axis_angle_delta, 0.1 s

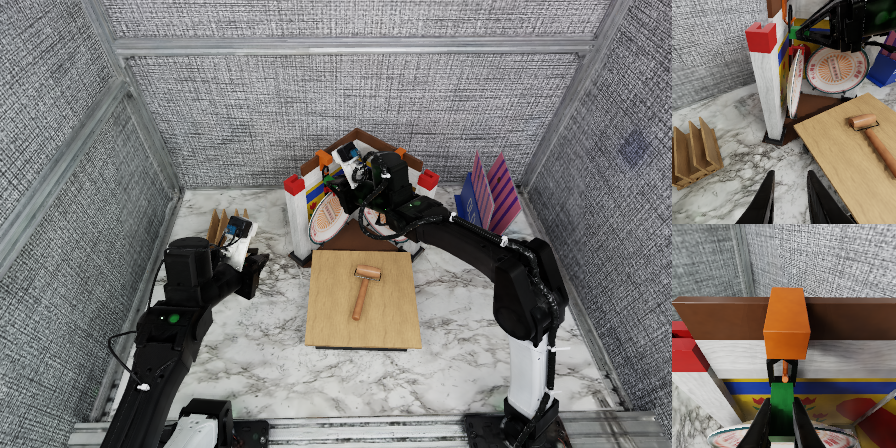R 490 62 272, 66 69 -29, 73 -69 1, 16. L 284 216 266, 79 -45 -43, -49 -87 0, 24. Camera -151 66 873, 65 -1 -76, -2 -100 0

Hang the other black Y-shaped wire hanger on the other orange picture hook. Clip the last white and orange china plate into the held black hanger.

right position: 0.1 0.0 -0.1; rotation: 0.76 -0.15 -0.63 0.7; gripper: 0.0
left position: 0.0 0.0 0.0; rotation: -0.49 0.12 -0.87 0.1; gripper: 2.4
